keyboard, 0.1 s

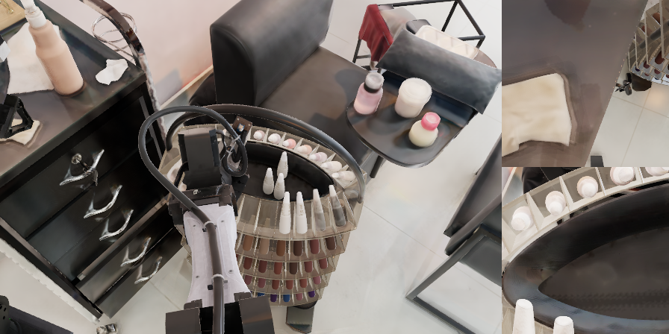R -54 690 442, 9 69 72, 90 26 -36, 16. L -396 526 435, 15 89 43, 95 0 -33, 92. Camera 1522, 0 84 54, 100 0 0

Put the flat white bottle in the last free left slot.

R> a3 f9 s2 k3 e1 l1 x5
